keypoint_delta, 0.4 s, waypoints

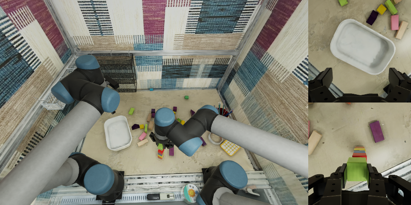R 36 696 269, 0 100 0, 89 0 -45, 28. L -253 570 428, 1 100 -1, 76 -1 -65, 85. Camera 877, 0 77 63, 100 0 0

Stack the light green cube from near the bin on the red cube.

R502506496516500490486499506 L500500500
